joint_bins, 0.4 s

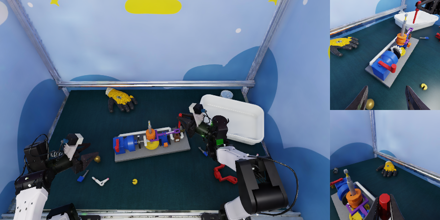R joints 8 87 36 48 -44 -1, 383 -133 217, 61 79 -4, 79 -61 -4, 13. L joints 17 42 32 -32 55 36, 234 236 196, 65 -65 -39, -71 -71 0, 55. Camera -125 -58 883, 64 -1 -77, -1 -100 0

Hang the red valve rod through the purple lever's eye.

128 134 127 136 128 128 0 128 128 128 128 128 128 146
